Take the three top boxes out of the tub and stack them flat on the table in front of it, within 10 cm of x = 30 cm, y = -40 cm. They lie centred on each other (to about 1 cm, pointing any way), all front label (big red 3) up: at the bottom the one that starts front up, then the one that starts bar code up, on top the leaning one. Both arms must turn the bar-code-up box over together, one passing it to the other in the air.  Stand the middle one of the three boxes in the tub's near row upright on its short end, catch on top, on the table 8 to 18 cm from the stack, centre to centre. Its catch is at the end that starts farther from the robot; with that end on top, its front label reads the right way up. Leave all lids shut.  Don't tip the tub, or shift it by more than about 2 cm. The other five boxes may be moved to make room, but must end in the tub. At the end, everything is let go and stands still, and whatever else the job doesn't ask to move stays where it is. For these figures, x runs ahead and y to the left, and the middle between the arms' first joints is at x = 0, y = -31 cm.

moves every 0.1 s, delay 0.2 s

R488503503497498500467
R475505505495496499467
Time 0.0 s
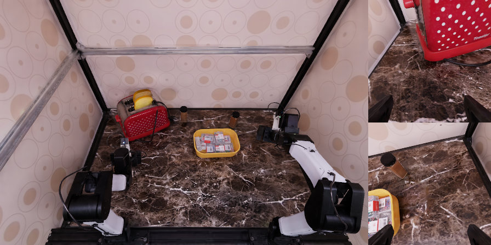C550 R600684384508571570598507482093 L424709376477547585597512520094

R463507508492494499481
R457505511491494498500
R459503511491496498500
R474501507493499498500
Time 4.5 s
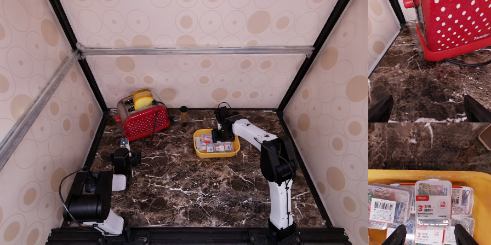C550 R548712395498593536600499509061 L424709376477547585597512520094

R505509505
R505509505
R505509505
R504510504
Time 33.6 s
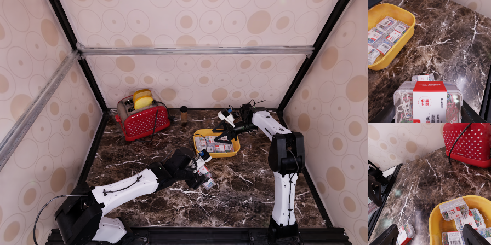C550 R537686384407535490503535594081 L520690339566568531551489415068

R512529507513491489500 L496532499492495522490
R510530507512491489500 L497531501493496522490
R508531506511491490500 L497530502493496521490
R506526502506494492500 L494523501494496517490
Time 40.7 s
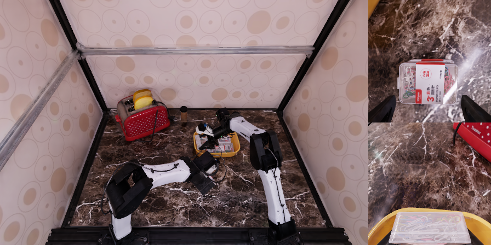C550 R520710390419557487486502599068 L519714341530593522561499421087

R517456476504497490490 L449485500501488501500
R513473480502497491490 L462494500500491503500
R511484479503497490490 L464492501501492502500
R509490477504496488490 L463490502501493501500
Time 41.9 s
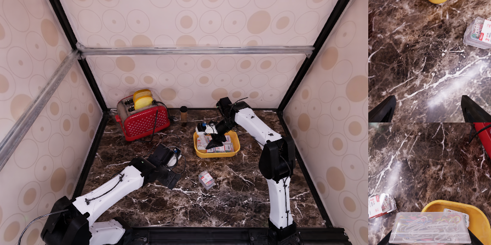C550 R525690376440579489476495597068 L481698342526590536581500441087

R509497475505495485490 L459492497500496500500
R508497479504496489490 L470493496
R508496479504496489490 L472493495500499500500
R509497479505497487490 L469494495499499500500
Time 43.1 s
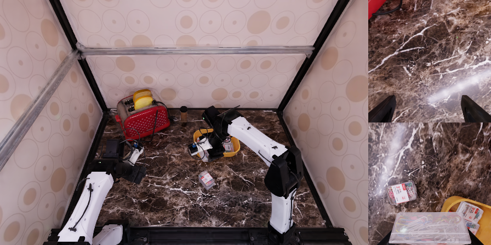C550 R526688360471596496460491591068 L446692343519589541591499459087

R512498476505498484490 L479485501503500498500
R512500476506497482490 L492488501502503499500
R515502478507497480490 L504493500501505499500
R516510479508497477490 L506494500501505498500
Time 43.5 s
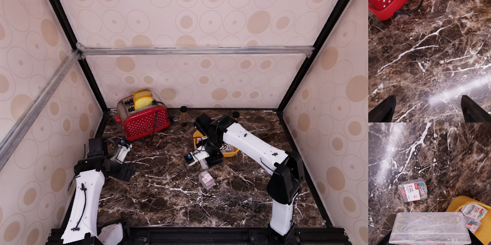C550 R525688351484599501454492588068 L435688343517588545594500465087

R516514480509495475490 L505494501501503498500
R516518489509496476490 L505493501501503498500
R516520497509497479490 L505493501
R516522502507498481490 L504494501
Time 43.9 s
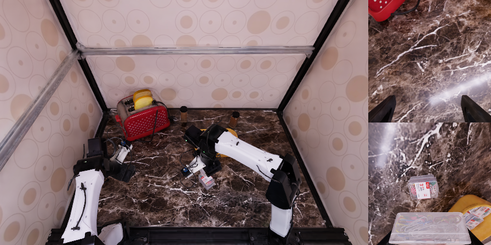C550 R525690344502600507447495585068 L436688343519588544592499461087

R515521503505499484490 L503497501
R511518504504499486490
R509515503504499488490
R509515502503499489490
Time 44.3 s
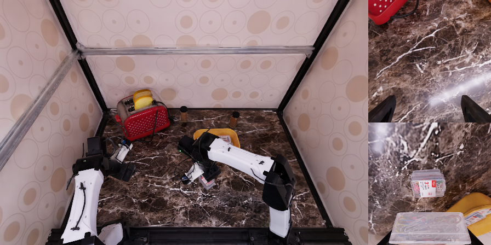C550 R526695343518597516443497582068 L436687343521587544592498460087

R509515502503498489490
R509515501502498489490
R509515501502498489490
R509512501501499491490
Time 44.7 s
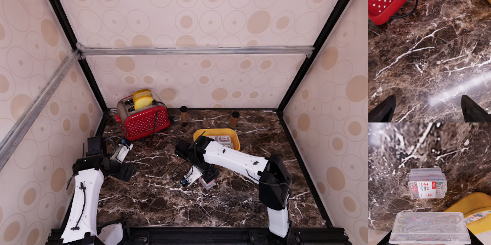C550 R527698343524595519442498581068 L437687343521587544591498460087

R509509501501499492490
R509507501500500494490
R509506500500500494490
R509507499500500494490
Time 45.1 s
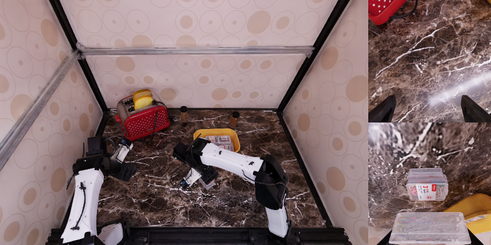C550 R526699344527594521441499581068 L437687343521587544591498460087

R509507499500499494490
R508506499499499495490
R505503500499499497490
R503501500
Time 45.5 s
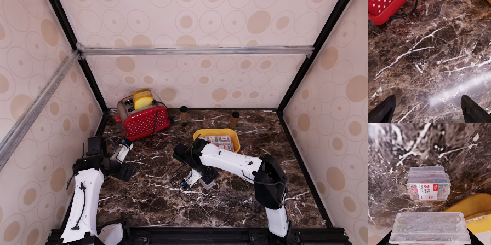C550 R528700344530593521441500581068 L437687343521587544591498460087

R502500499
R502499499
R502499499
R502499499
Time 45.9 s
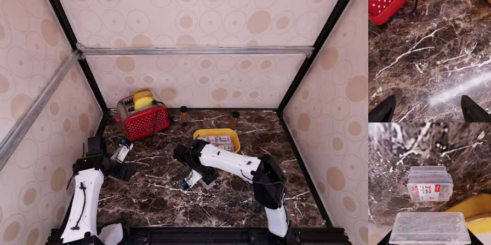C550 R528701344531593521441501581068 L437687343521587544591498460087

hold
hold
hold
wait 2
R500508502
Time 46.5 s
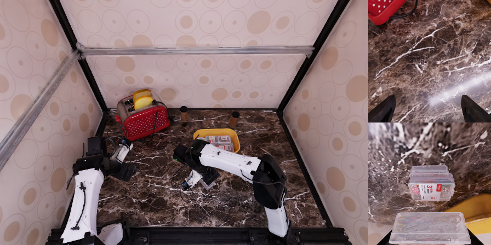C550 R529701343532592521441502581068 L437687343521587544591498460087

R501514503
R499515503
R496514504
R494513506502501502490
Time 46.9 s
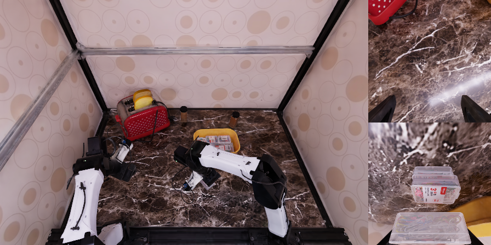C550 R530703343533592520440504580068 L437687343521587544591498460087

R495514505
R495512505
R496512505
R496511505
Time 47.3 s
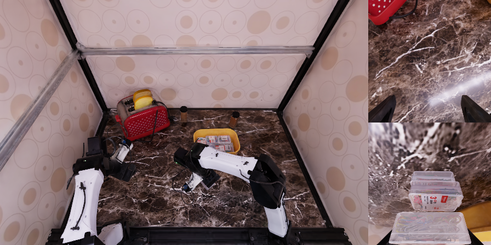C550 R530706343533592520440504580068 L437687343521587544591498460087

R496512504
R497512504
R496510505
R496507505
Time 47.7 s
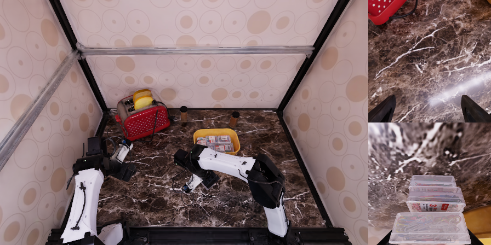C550 R529709343533592520440504580068 L437687343521587544591498460087

R496505505
R497504504
R497503504
R498503503
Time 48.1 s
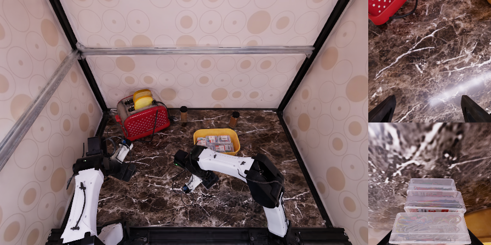C550 R529710343533592521440503580068 L437687343521587544591498460087

R499502502
R499501502
hold
hold
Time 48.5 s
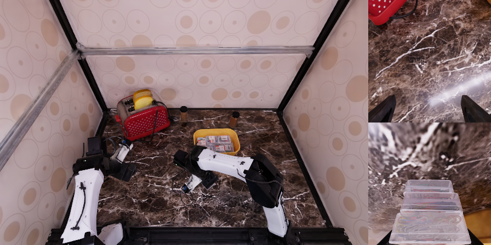C550 R529711344532592521440502580068 L437687344521587544591498460087

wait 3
R500500500500500501521
R500499500499500500521
R500499499499500500515
R500498498
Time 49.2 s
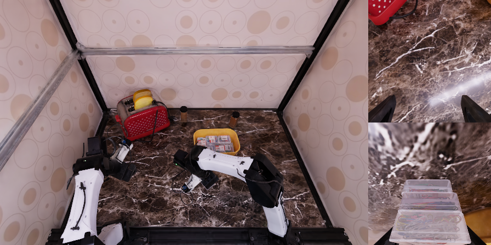C550 R529711344532592522441502580080 L437687344521587544591498460087

R499481498
R499465498499500502500
R498451499498503508500
R501444498496506514500
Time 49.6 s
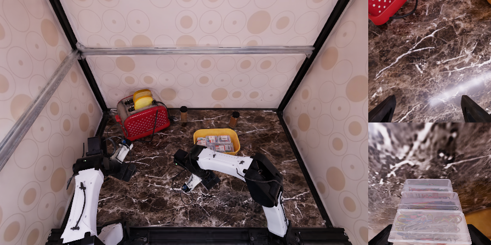C550 R529711344533592521441502581087 L437687344521587544591498460087

R503450505494509519495
R502459512493511522495
R499475521492511523500
R496486526492509524500
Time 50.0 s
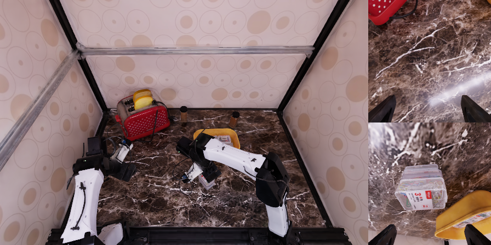C550 R528698348522596517448497585085 L437687344521587544591498460087

R492491530493508525500
R487494534494507527500
R483496537494506527500
R482498539494506527500
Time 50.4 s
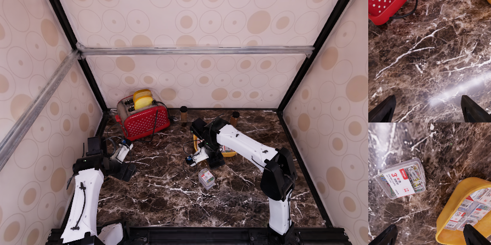C550 R531694357503600507463494593083 L437687344521587544591498460087

R481497539495506527500
R482495538495507528500
R482493539495507528500
R482492540496508529500
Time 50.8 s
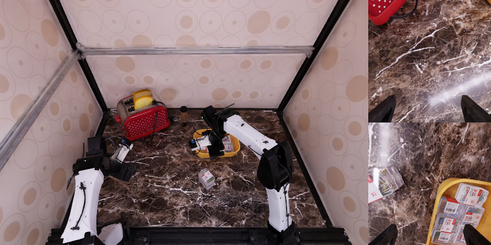C550 R531696371482598501477494597083 L437687344521587544591498460087

R482492540496508529500
R482491539495508529500
R482499538497509523500
R483508535498509517500
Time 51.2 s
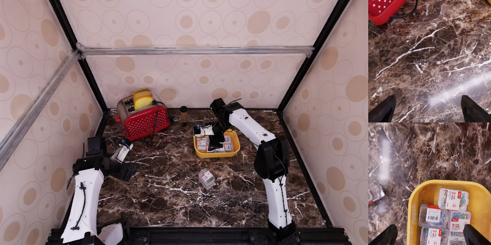C550 R530698384459591499489496599083 L437687344521587544591498460087

R485510526499507511500
R486514517501504502500
R489513510504502497500
R491513507505501493500
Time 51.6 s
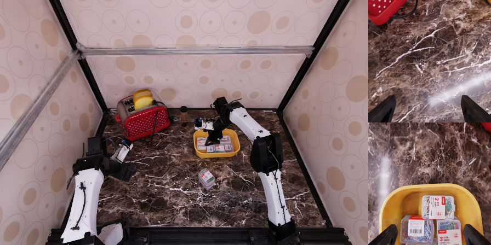C550 R528705393449586499499500600083 L437687344521587544591498460087

R493512506505500492500
R492514502504499492500
R493514502504499493500
R494509503504500494500
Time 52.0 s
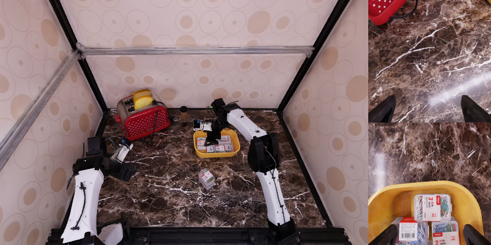C550 R529709395455589502501499600083 L437687344521587544591498460087

R494508503504500495500
R494510501503500495500
R494511500502499495500
R493512499502499495500
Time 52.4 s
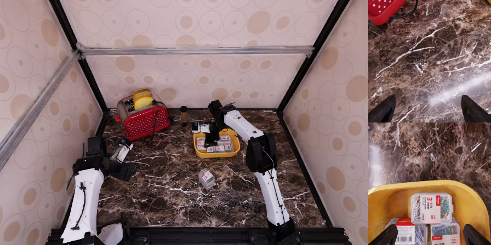C550 R529712396461592504501496600083 L437687344521587544591498460087

R493508500502499497500
R493504500
R493501500
R493501500
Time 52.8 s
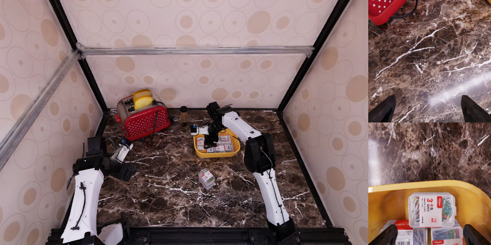C550 R529715395466594505501495600083 L437687344521587544591498460087

R492500500
R492500500
R493500499
R495500499
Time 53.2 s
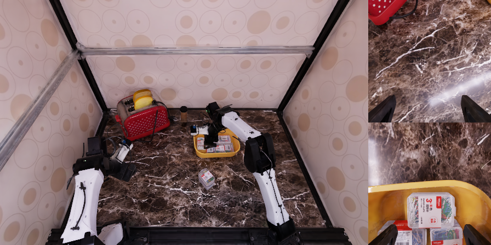C550 R529715396466594505501494600083 L437687344521587544591498460087

R498499500
R499498501
hold
hold
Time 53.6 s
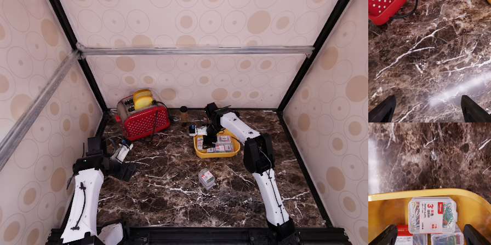C550 R527716395466594506500494600083 L437687344521587544591498460087

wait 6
R496504501
R492509500
R491511500
R493515499
R496516499
R499516499
R500515498
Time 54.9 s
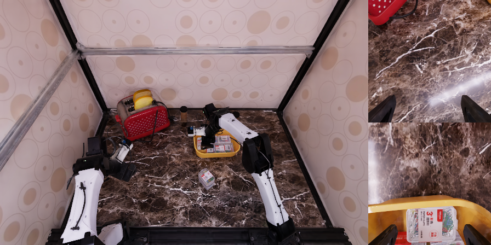C550 R525717396465594507500493600083 L437687344521587544591498460087

R501516498
R501517497
R501519497
R501518497
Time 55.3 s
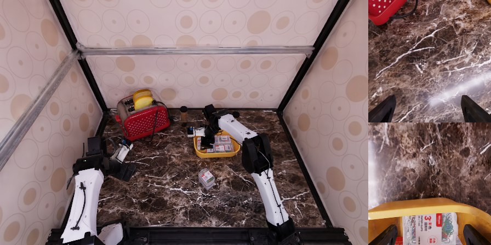C550 R525719396465593507500492600083 L437687344521587544591498460087

R501515497
R501512497
R501509497
R501509497
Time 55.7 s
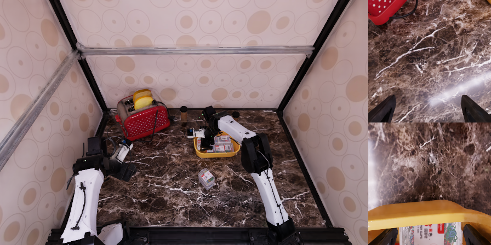C550 R525722396465593507500492600083 L437687344521587544591498460087

R501509496
R501509496
R501508496
R501505498
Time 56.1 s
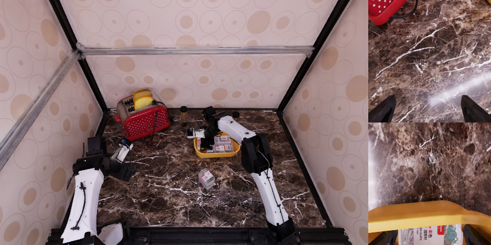C550 R525723396465593507500492600083 L437687344521587544591498460087

R500502499
hold
hold
hold
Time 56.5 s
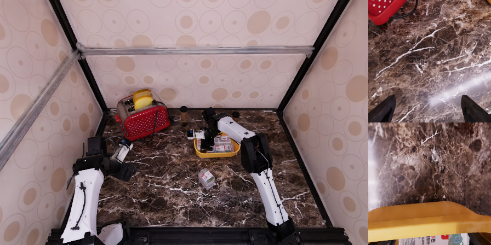C550 R525724396466594506500493600083 L437687344521587544591498460087

hold
R501500499499500500474
R501500499499500500474
R501500499499500500486
R500500500500500500489
R500500500500500500489
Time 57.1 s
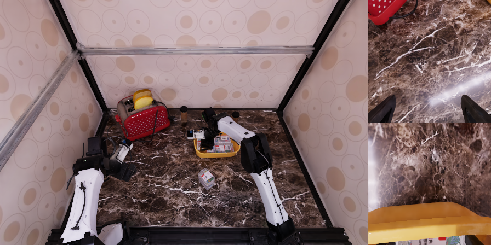C550 R525724396465594506500493600069 L437687344521587544591498460087

R500500501500500500489
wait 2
R500485500
R499471499
R501452499500502500490
R502437499501505501490
R509446498501512501490
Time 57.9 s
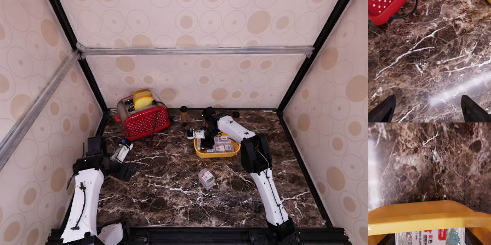C550 R525722395466594505500495600069 L437687344521587544591498460087

R516458497500519501490
R522466498500524501490
R523466504502527502490
R523467511505528502490
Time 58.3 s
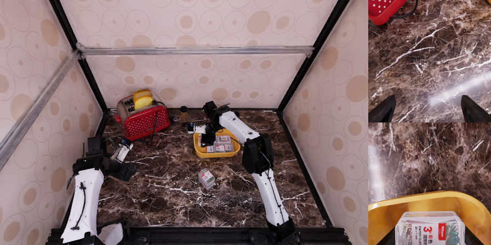C550 R526713395467594506508497600069 L437687344521587544591498460087

R525469518506529503490
R526472521507530503490
R525474521507530503490
R525474521507530503490
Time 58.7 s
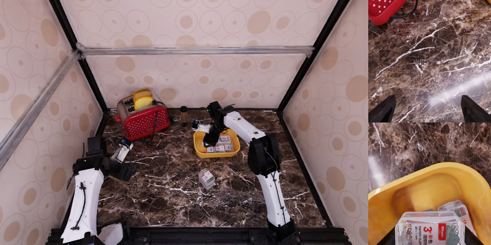C550 R532711393471595510535501594069 L437687344521587544591498460087

R524473521508529503490
R525472522508529503490
R525472521508530503490
R526472522509530503490
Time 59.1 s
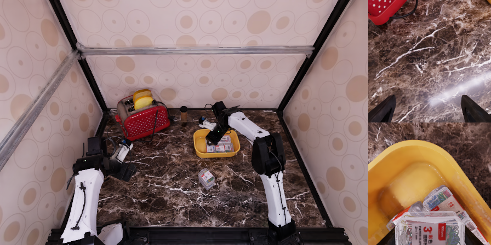C550 R539712396476596516559501581069 L437687344521587544591498460087

R526473520508530502490
R526473520508530502490
R525473521509530502490
R523477519509530502490
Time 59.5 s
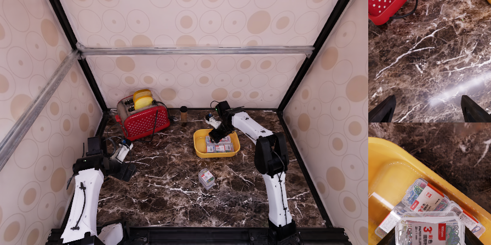C550 R545712398483596521578501562069 L437687344521587544591498460087

R521481518508530502490
R516486516508530502490
R512490516508530502490
R509490513508522501490
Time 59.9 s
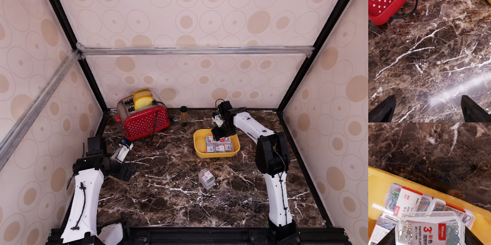C550 R550713401489596525592500539069 L437687344521587544591498460087

R507493512507519501490
R506495511507517500490
R505496511507515500490
R504499510506510500490
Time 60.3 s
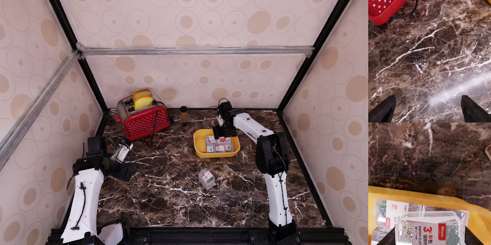C550 R552715402494596528598500521069 L437687344521587544591498460087

R502500509506506500490
R501501509505504500490
R501503508505503499490
R501503509505502499490
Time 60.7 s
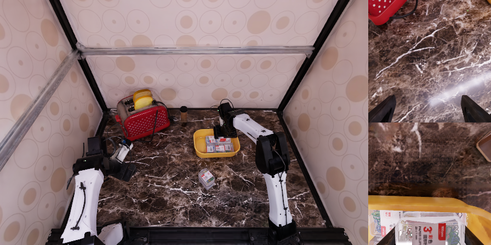C550 R553716403497596529600500509069 L437687344521587544591498460087

R501501507505502499490
R501500505504501499490
R501500504503501499490
R502500503
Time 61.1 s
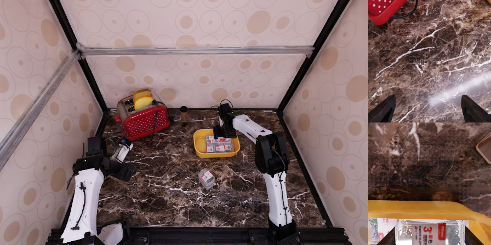C550 R553717404498595532600500508069 L437687344521587544591498460087

R501500502
R501500502
R501500502
hold
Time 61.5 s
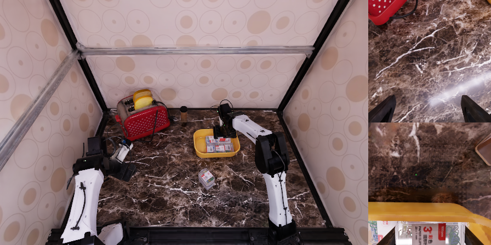C550 R553717405498594533600499508069 L437687344521587544591498460087

hold
hold
hold
R501499499500500501516
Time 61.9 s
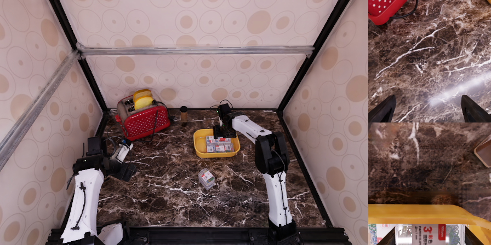C550 R553718405499594534600498508069 L437687344521587544591498460087

R501498499500500501516
R501487491500500500512
R500475485
R501468473498502498500
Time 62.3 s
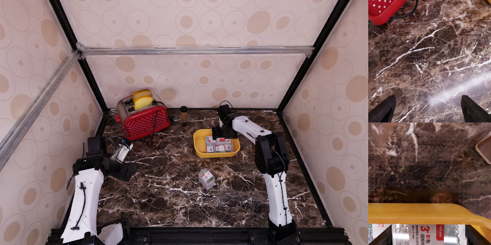C550 R553719404499594533600498507083 L437687344521587544591498460087

R499462467496503495500
R497460471497504494500
R499464472497504493500
R502470475496505493500
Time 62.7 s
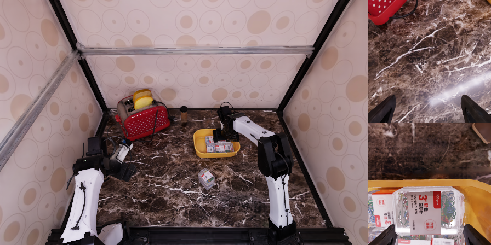C550 R553715396502596527600497506083 L437687344521587544591498460087

R505473479497505493500
R504474487499504494500
R502477495502502496479
R501480502504501498479
